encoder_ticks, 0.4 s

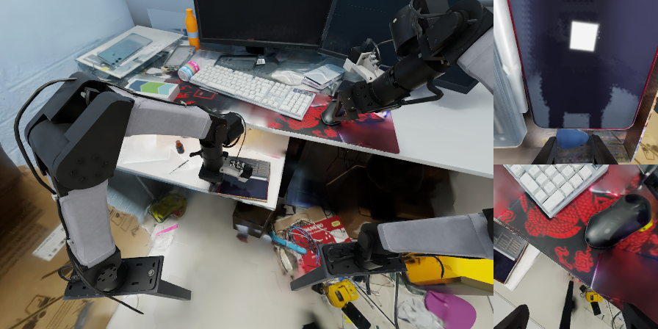R joints 1 74 83 -73 -6 -13, 286 -280 262, 42 14 -90, 28 -96 -1, 86. L joints -43 114 75 -50 -1 60, 264 74 17, 2 3 -100, -97 24 -1, 32. Camera -89 14 578, 59 -7 -81, -7 -100 3
2063,2891,2991,1218,1976,1901,86,1556,3350,2900,1475,2036,2734,32

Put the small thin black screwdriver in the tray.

2063,2891,2991,1218,1976,1901,87,1557,3311,2955,1384,2040,2735,31
